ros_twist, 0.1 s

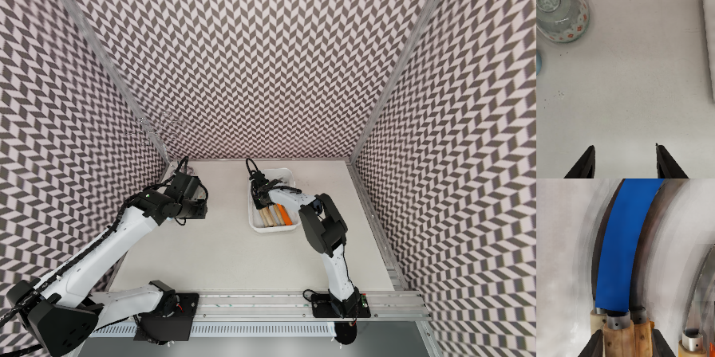R 411 -24 47, 35 14 -93, 38 -92 1, 34. L 286 213 203, 45 0 -89, -1 -100 -1, 46. Camera -42 -58 798, 63 1 -78, 0 -100 -1

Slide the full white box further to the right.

right_twist: {linear: {x: -0.007, y: -0.003, z: 0.129}, angular: {x: 0.00, y: 0.00, z: 0.00}}
right_gripper: {position: 0.035}
left_twist: {linear: {x: 0.000, y: 0.000, z: 0.000}, angular: {x: 0.00, y: 0.00, z: 0.00}}
left_gripper: {position: 0.046}
